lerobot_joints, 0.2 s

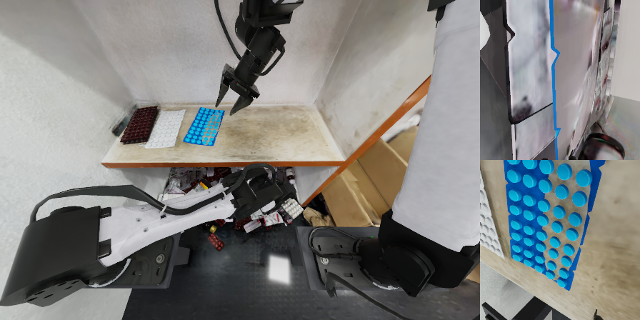R joints 25 124 98 -57 -35 24, 357 46 455, -14 57 -81, 2 -82 -58, 43. L joints -61 207 129 38 -38 -114, 345 -185 20, 84 -24 -49, 46 -19 87, 9. Camera 1 1 688, 58 1 -81, 0 -100 -1
{"right_j1.pos": 25.3, "right_j2.pos": 123.6, "right_j3.pos": 97.8, "right_j4.pos": -56.8, "right_j5.pos": -34.8, "right_j6.pos": 24.2, "right_grip.pos": 47, "left_j1.pos": -61.4, "left_j2.pos": 206.5, "left_j3.pos": 128.8, "left_j4.pos": 38.2, "left_j5.pos": -37.7, "left_j6.pos": -114.0, "left_grip.pos": 10}

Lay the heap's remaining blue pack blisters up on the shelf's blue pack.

{"right_j1.pos": 25.3, "right_j2.pos": 123.6, "right_j3.pos": 97.8, "right_j4.pos": -56.8, "right_j5.pos": -34.8, "right_j6.pos": 24.2, "right_grip.pos": 46, "left_j1.pos": -63.4, "left_j2.pos": 205.0, "left_j3.pos": 128.0, "left_j4.pos": 36.9, "left_j5.pos": -38.7, "left_j6.pos": -115.5, "left_grip.pos": 5}
